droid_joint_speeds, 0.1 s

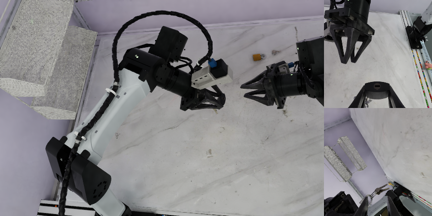R joints 15 98 72 -25 -55 71, 361 -59 188, 12 88 -45, -50 -34 -80, 27. L joints -26 102 99 -64 48 52, 302 15 248, -10 -78 -62, -99 3 13, 32. Camera 1 2 848, 41 23 -88, 10 -97 -21

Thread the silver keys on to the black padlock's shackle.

[-0.01, -0.31, -0.41, 0.62, 0.08, -1.31, 0.70, 0.08, -0.29, -0.22, 0.36, -0.12, -1.42, 1.00]
